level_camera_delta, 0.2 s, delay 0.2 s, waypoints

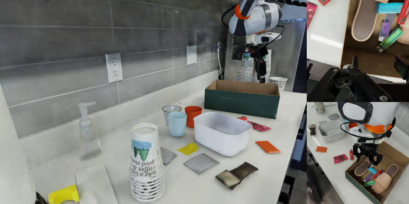R 501 206 873, 21 98 -5, 32 -2 95, 58. Camera 373, -1 32 95, 100 4 0

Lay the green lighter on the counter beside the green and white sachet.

R539514543497523486510
